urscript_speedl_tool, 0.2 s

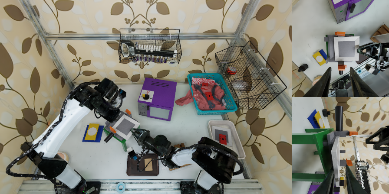R -77 741 365, -81 4 59, -3 -100 4, 23. L -161 631 392, 16 96 24, 80 1 -59, 41. Camera 907, -1 78 63, 100 1 0

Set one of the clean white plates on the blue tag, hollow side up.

speedl(in_tool([0.002, -0.002, -0.028, 0.00, -0.01, 0.01]), a=5) # right
rq_move(191) # right
speedl(in_tool([0.000, 0.000, 0.000, 0.00, 0.00, 0.00]), a=5) # left
rq_move(142) # left
